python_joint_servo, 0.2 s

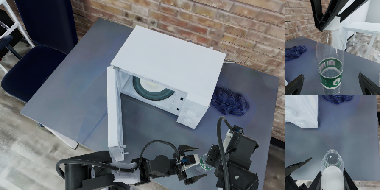R joints -1 67 75 -69 0 0, 267 -180 254, 49 0 -87, 0 -100 0, 33. L joints -53 84 20 58 2 1, 236 -138 173, 58 -81 -11, -82 -58 -2, 92. Camera 2 -6 971, 44 21 -87, 43 -90 0
right.servo_j([-0.010, 1.168, 1.304, -1.206, 0.000, 0.002])
right.gripper.move(0.033)
left.servo_j([-0.921, 1.472, 0.349, 1.005, 0.039, 0.021])
left.gripper.move(0.092)

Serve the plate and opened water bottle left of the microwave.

right.servo_j([-0.010, 1.168, 1.304, -1.207, 0.002, 0.002])
right.gripper.move(0.000)
left.servo_j([-0.929, 1.675, 0.392, 1.121, 0.016, 0.001])
